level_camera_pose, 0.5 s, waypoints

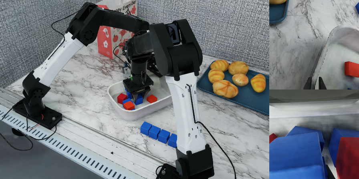R 13 631 704, -2 100 4, 89 0 46, 30. L 113 594 817, 51 63 -59, -57 -26 -78, 11. Camera 658, 0 64 77, 100 0 0
R503658426498600504589500546030 L528649454551563441443474422011

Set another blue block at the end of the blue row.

R504643425498600503589500546015 L528649454551563441443474422002
